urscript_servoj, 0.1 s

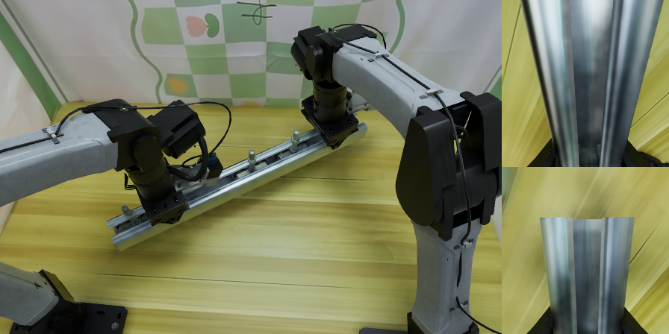R joints 26 123 107 -73 10 84, 391 -152 88, 9 -14 -99, -85 -52 0, 53. L joints -38 89 63 -65 -1 19, 203 150 90, 0 1 -100, -85 -53 -1, 53. Camera -52 -44 695, 50 7 -86, 9 -100 -3
servoj([0.4538, 2.1499, 1.8687, -1.2739, 0.1676, 1.4679]) # right
rq_move(109) # right
servoj([-0.6717, 1.5448, 1.1035, -1.1342, -0.0089, 0.3363]) # left
rq_move(109) # left

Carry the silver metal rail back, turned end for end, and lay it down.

servoj([0.4247, 2.0572, 1.8791, -1.2891, 0.1657, 1.6200]) # right
rq_move(221) # right
servoj([-0.5497, 1.6494, 1.2746, -1.1509, 0.0010, 0.6501]) # left
rq_move(222) # left
